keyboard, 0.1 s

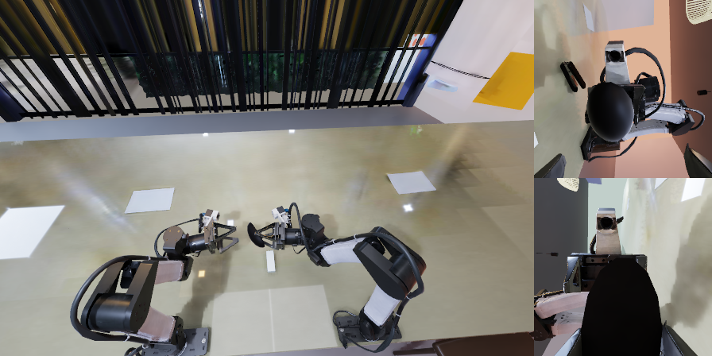R -30 682 346, -100 5 5, 6 99 11, 58. L -118 666 341, 97 -2 23, 0 -100 -10, 91. Camera 861, 0 74 68, 100 0 0

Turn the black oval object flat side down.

R> x11
